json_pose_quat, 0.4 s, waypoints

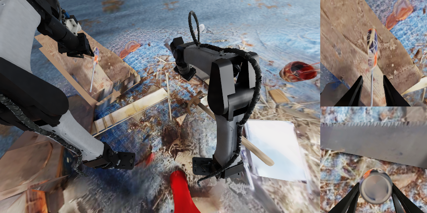R 480 -110 17, 32 -27 -91, -65 -76 0, 64. L 430 365 196, 32 6 -95, 21 -98 0, 44. Camera 56 1 554, 37 5 -93, 6 -100 -3
{"right": {"position": [0.480, -0.110, 0.017], "rotation": [0.072, 0.917, -0.338, 0.199], "gripper": 0.064}, "left": {"position": [0.430, 0.365, 0.196], "rotation": [0.015, -0.981, -0.103, -0.165], "gripper": 0.044}}

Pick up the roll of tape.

{"right": {"rotation": [0.072, 0.917, -0.338, 0.200], "gripper": 0.020}, "left": {"position": [0.428, 0.364, 0.215], "rotation": [0.020, -0.978, -0.099, -0.185], "gripper": 0.045}}
